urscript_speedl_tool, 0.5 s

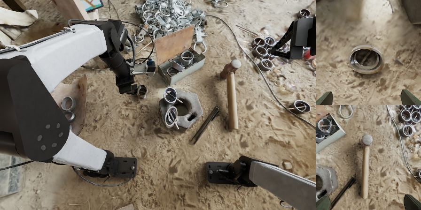R 309 235 228, 2 87 49, 100 -1 -2, 92. L -122 455 287, 18 98 3, 18 -1 -98, 87. Camera 542, -4 92 39, 100 4 0

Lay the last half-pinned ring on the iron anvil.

speedl(in_tool([0.000, 0.000, 0.000, 0.00, 0.00, 0.00]), a=5) # right
rq_move(0) # right
speedl(in_tool([-0.007, 0.002, 0.031, -0.02, 0.01, -0.03]), a=5) # left
rq_move(14) # left
